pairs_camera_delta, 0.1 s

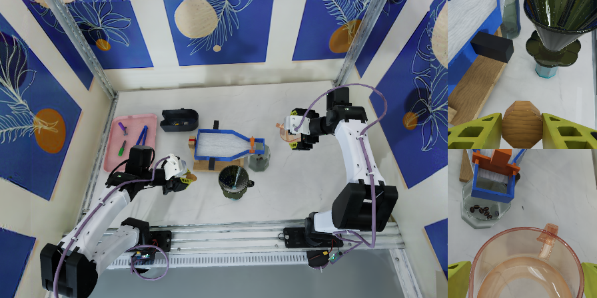R 239 -62 856, -53 7 84, 1 -100 9, 82. L -123 100 859, 83 6 55, 27 82 -51, 28. Camera 935, -5 -52 -86

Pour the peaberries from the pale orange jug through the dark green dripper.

R: position x=+13 y=-43 z=+32 rotation rx=+0.8 ry=-13.4 rz=+19.6 grip=-13 | L: position x=+0 y=+0 z=+0 rotation rx=+0.1 ry=+0.1 rz=+0.0 grip=-11
